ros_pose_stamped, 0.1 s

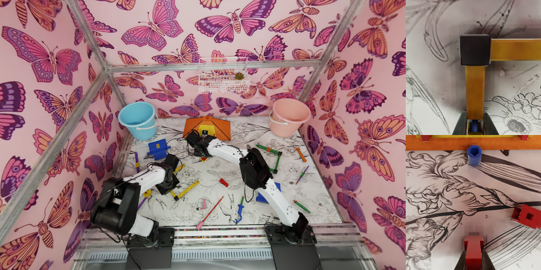R 430 62 37, 49 -5 -87, -10 -99 0, 12. L 221 251 18, 11 9 -99, 62 -78 0, 14. Camera -118 65 872, 63 0 -78, -2 -100 -2
right_pose: {position: {x: 0.4296, y: 0.0622, z: 0.0366}, orientation: {x: 0.966, y: -0.049, z: 0.254, w: 0.014}}
right_gripper: {position: 0.0117}
left_pose: {position: {x: 0.2206, y: 0.2515, z: 0.0183}, orientation: {x: -0.942, y: -0.329, z: -0.066, w: 0.024}}
left_gripper: {position: 0.0138}

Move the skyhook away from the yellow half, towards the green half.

right_pose: {position: {x: 0.4320, y: 0.0564, z: 0.0687}, orientation: {x: 0.964, y: -0.045, z: 0.260, w: 0.011}}
right_gripper: {position: 0.0000}
left_pose: {position: {x: 0.2207, y: 0.2514, z: 0.0183}, orientation: {x: -0.942, y: -0.329, z: -0.066, w: 0.024}}
left_gripper: {position: 0.0000}
